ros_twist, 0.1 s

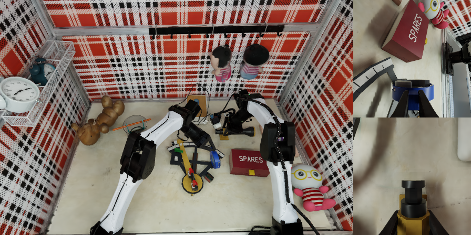R 490 -193 47, 2 42 -91, 100 -4 0, 36. L 343 -98 126, -36 -73 -58, -75 -15 65, 12. Camera -124 52 898, 64 0 -77, -1 -100 -1

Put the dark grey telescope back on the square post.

right_twist: {linear: {x: 0.000, y: 0.000, z: 0.000}, angular: {x: 0.00, y: 0.00, z: 0.00}}
right_gripper: {position: 0.000}
left_twist: {linear: {x: -0.020, y: 0.010, z: -0.002}, angular: {x: 0.07, y: 0.13, z: 0.01}}
left_gripper: {position: 0.030}
